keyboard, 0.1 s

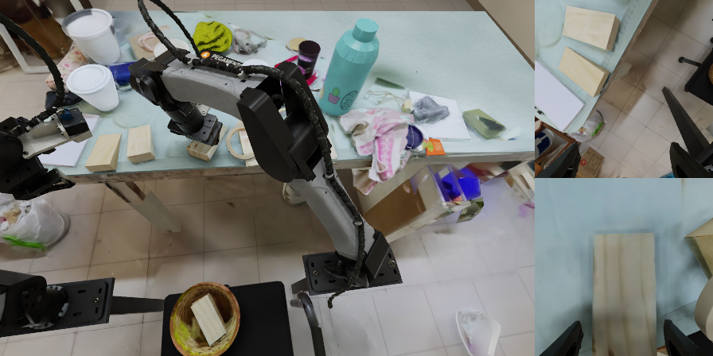R -137 537 392, 11 96 25, 94 -2 -34, 71. L -358 410 222, 5 95 30, 59 22 -78, 76. Camera 580, 5 89 46, 100 -6 0

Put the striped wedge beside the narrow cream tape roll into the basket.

R> f3 x1 L> w1
